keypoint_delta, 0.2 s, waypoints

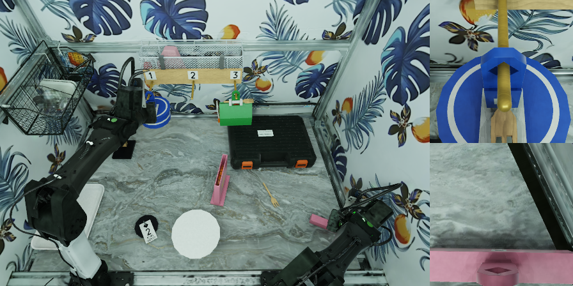R 418 805 303, 21 86 47, 92 -1 -40, 47. L -249 604 645, -1 50 87, 100 0 1, 48. Camera 898, 0 78 63, 100 0 0

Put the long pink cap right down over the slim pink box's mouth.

R506528510497500501505499496 L500500500504500500495500500
